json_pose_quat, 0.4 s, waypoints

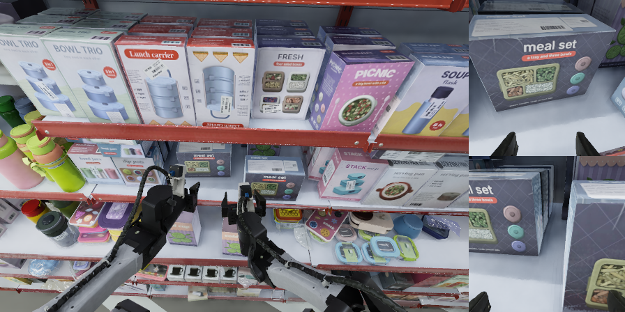R 346 -43 406, 98 16 -12, 17 -99 0, 93. L 358 121 434, 93 -23 -28, -22 -97 7, 48. Camera -62 -31 1005, 70 2 -72, 4 -100 2
{"right": {"position": [0.346, -0.043, 0.406], "rotation": [0.055, -0.745, -0.062, -0.662], "gripper": 0.093}, "left": {"position": [0.358, 0.121, 0.434], "rotation": [0.093, 0.796, -0.066, 0.594], "gripper": 0.048}}

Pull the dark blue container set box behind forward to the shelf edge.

{"right": {"position": [0.361, 0.000, 0.402], "rotation": [0.030, -0.740, -0.031, -0.672]}, "left": {"position": [0.363, 0.159, 0.427], "rotation": [0.079, 0.810, -0.064, 0.578], "gripper": 0.058}}
